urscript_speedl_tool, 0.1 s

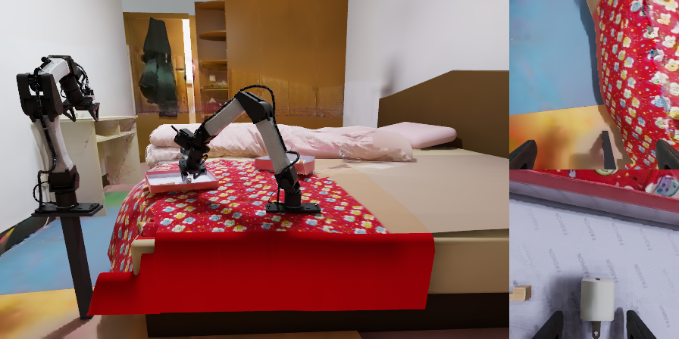R -291 352 1182, -35 82 44, 80 2 59, 51. L -731 97 1222, -1 88 47, 100 1 0, 94. Camera 404, 0 26 97, 100 0 0

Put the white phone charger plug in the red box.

speedl(in_tool([0.001, -0.005, 0.028, 0.02, -0.01, 0.05]), a=5) # right
rq_move(116) # right
speedl(in_tool([0.000, 0.000, 0.000, 0.00, 0.00, 0.00]), a=5) # left
rq_move(0) # left
